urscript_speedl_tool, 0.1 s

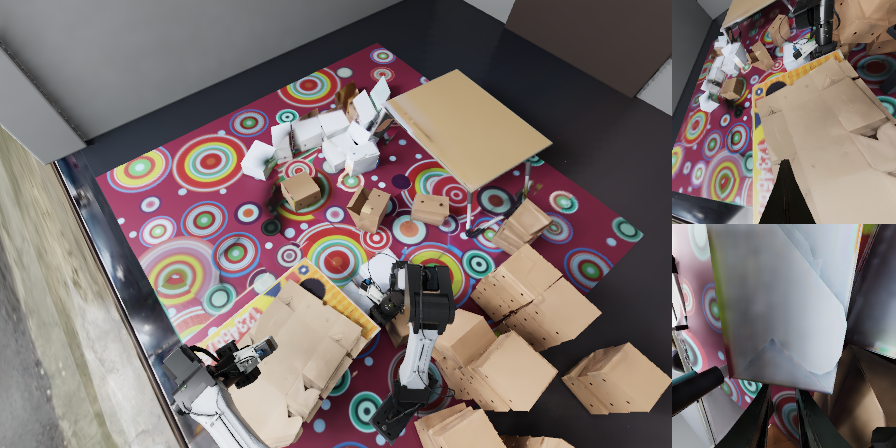R 125 1143 314, -43 88 -21, 66 46 59, 27. L -190 891 181, 43 65 63, 54 37 -75, 0. Camera 1260, 0 86 51, 100 0 0

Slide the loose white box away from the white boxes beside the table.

speedl(in_tool([0.007, 0.006, 0.000, 0.00, 0.00, 0.00]), a=5) # right
rq_move(184) # right
speedl(in_tool([0.000, 0.000, 0.000, 0.01, -0.01, 0.01]), a=5) # left
rq_move(255) # left
